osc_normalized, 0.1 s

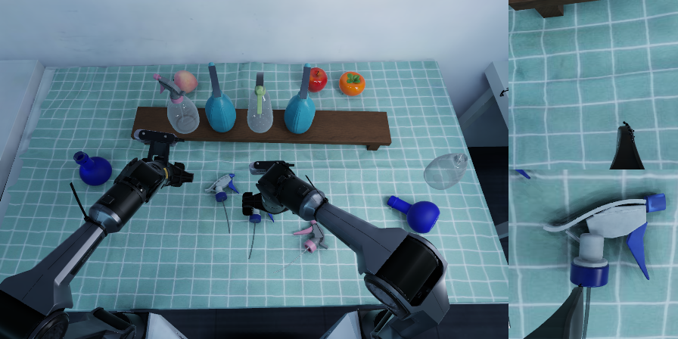R 272 -58 93, 9 -3 -100, -1 -100 3, 99. L 351 205 163, 50 11 -86, -10 -98 -18, 46. Camera 22 -18 857, 43 1 -90, -1 -100 -2

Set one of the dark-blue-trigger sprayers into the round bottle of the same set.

[0.009, -0.047, 0.010, -0.018, 0.002, 0.026, -1.00, -0.011, -0.029, 0.014, -0.011, 0.014, -0.002, 0.09]
